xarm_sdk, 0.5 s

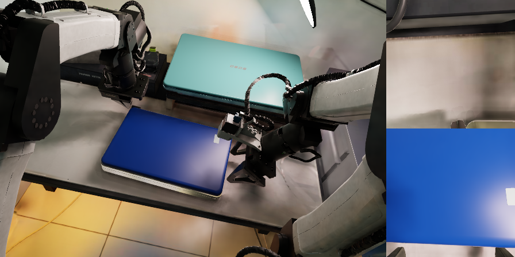R 239 -211 32, 19 56 -80, 91 -41 -7, 77. L 452 10 35, 17 -8 -98, -39 -92 1, 0. Camera -64 5 538, 62 -22 -75, -20 -97 11
right.set_servo_cartesian([238.9, -211.0, 31.7, -174.8, -36.2, 62.8])
right.set_gripper_position(692)
left.set_servo_cartesian([451.5, 9.8, 35.1, 179.7, -11.0, -22.7])
left.set_gripper_position(0)

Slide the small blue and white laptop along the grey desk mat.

right.set_servo_cartesian([263.0, -176.4, 39.9, -174.0, -40.5, 67.6])
right.set_gripper_position(688)
left.set_servo_cartesian([432.6, 17.8, 23.8, 181.0, -8.9, -23.1])
